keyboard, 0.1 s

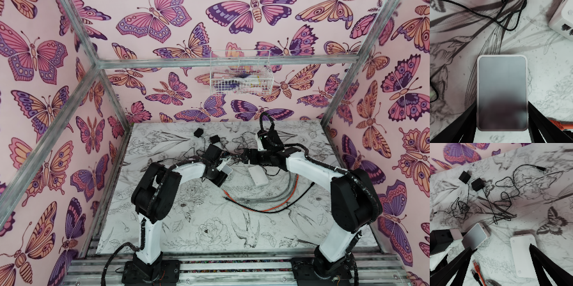R 159 769 539, -34 78 53, 94 33 12, 92. L 6 863 500, 30 90 32, 74 -1 -67, 67. Camera 886, -1 77 63, 100 1 0

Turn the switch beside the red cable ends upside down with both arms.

R> a12 r15 s4 i1 e1 j9 L> d4 r25 w2 q4 l6 x41
